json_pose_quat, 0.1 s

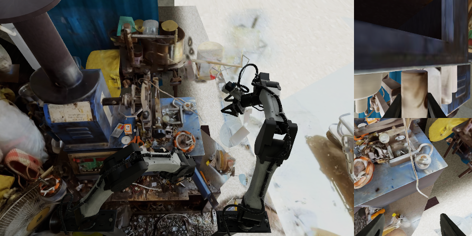R 469 -264 164, 26 71 -65, 94 -35 -1, 68. L 279 76 41, 69 57 -44, -64 77 -1, 29. Camera -142 -29 933, 57 -1 -82, 0 -100 2
{"right": {"position": [0.469, -0.264, 0.164], "rotation": [0.241, -0.747, -0.517, -0.343], "gripper": 0.068}, "left": {"position": [0.279, 0.076, 0.041], "rotation": [0.497, -0.293, 0.797, 0.177], "gripper": 0.029}}

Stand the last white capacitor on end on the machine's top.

{"right": {"gripper": 0.067}, "left": {"position": [0.279, 0.078, 0.038], "rotation": [0.497, -0.291, 0.797, 0.180], "gripper": 0.018}}
